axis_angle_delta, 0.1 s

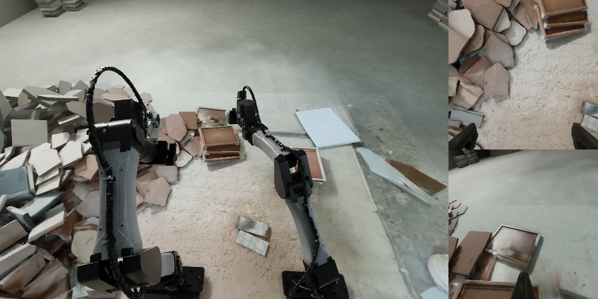R 668 43 185, 89 34 -29, 30 -94 -18, 0. L 276 268 318, 46 -3 -89, -1 -100 3, 93. Camera -101 43 824, 64 4 -77, 4 -100 -2

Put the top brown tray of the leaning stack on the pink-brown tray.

right position: -0.6 -0.3 -0.7; rotation: -0.52 0.85 0.00 2.0; gripper: 3.9
left position: 0.0 0.0 0.0
